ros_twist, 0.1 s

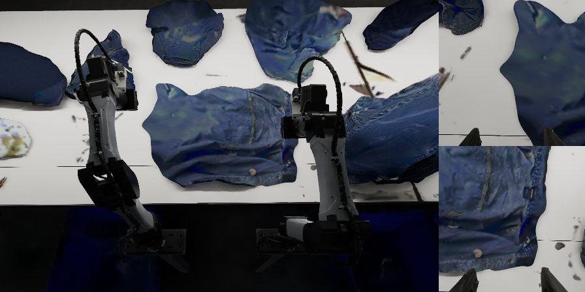R 294 -230 278, 55 3 -84, 4 -100 -1, 55. L 405 317 279, 56 1 -83, 3 -100 1, 55. Camera -184 0 952, 52 0 -85, 0 -100 -1

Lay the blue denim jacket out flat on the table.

right_twist: {linear: {x: 0.000, y: 0.000, z: 0.000}, angular: {x: 0.00, y: 0.00, z: 0.00}}
right_gripper: {position: 0.056}
left_twist: {linear: {x: -0.003, y: 0.001, z: -0.003}, angular: {x: -0.03, y: 0.00, z: 0.00}}
left_gripper: {position: 0.056}
